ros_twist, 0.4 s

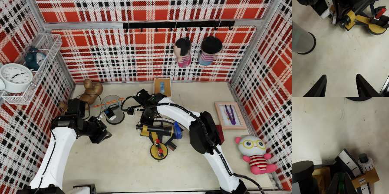R 380 60 72, 14 24 -96, 97 -23 8, 11. L 257 235 198, 32 -47 -82, -82 -57 1, 46. Camera -124 52 898, 64 0 -77, -1 -100 -1

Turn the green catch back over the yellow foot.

right_twist: {linear: {x: 0.002, y: -0.002, z: -0.003}, angular: {x: 0.06, y: 0.04, z: -0.29}}
right_gripper: {position: 0.011}
left_twist: {linear: {x: 0.000, y: 0.000, z: 0.000}, angular: {x: 0.00, y: 0.00, z: 0.00}}
left_gripper: {position: 0.046}
